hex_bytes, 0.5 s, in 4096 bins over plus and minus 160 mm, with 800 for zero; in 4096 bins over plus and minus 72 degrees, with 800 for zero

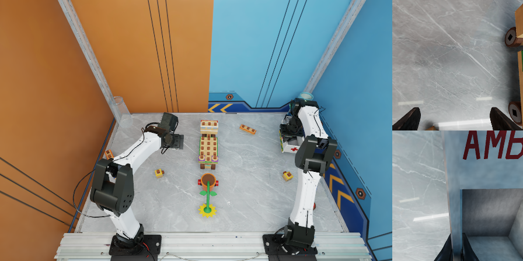R 464 785 597, 0 100 1, 98 0 -17, 8. L -127 735 548, 4 86 51, 100 -1 -7, 85. Camera 871, -1 76 65, 100 1 0

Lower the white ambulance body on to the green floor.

7A45E48E48037F795EFFF8008008008008008001A8
